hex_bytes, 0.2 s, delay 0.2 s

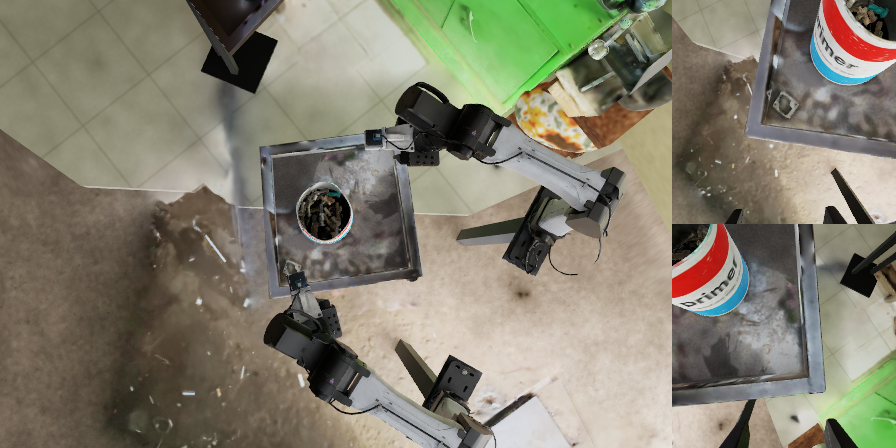R 122 1212 217, -43 90 1, -5 -3 100, 44. L -62 1213 -98, -22 89 40, 95 11 28, 44. Camera 1426, 0 100 5, 100 0 0

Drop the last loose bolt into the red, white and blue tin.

80080080080080080085C80080080080080080086D
